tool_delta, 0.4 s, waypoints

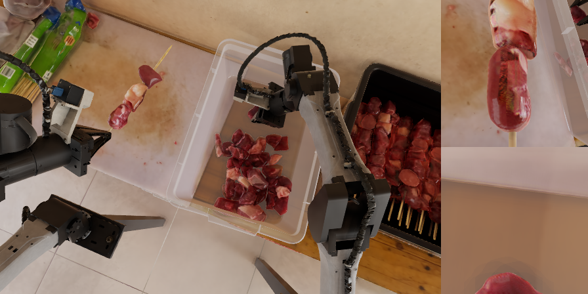R 101 721 279, -44 89 11, 25 0 97, 45. L -222 522 153, 49 74 46, 84 -26 -48, 3. Camera 742, 0 97 24, 100 0 0

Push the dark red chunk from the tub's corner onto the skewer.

R497497498500498501494 L500500500500500500497
